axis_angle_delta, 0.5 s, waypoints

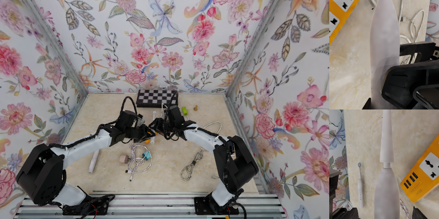R 350 0 130, 29 75 -59, -1 -62 -79, 55. L 306 4 128, 21 -76 -62, 2 -63 78, 23. Camera -57 -57 796, 63 -1 -77, 0 -100 1

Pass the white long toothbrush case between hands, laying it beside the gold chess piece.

right position: 0.9 0.2 0.1; rotation: -0.04 -0.60 -0.80 1.9; gripper: 0.0
left position: 0.1 0.0 0.2; rotation: -0.46 -0.87 0.15 0.3; gripper: 0.0
